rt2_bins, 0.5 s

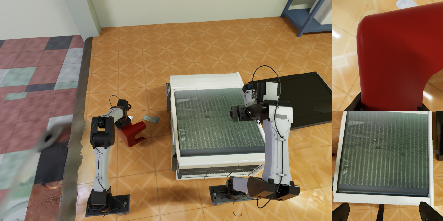R 274 -349 653, 51 1 -86, 2 -100 0, 92. L 507 292 248, 19 23 -95, 59 -80 -8, 55. Camera -130 10 1319, 56 -3 -83, -8 -100 -2

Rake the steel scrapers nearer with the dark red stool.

0 128 128 128 128 128 128 0 132 123 122 121 127 138 214
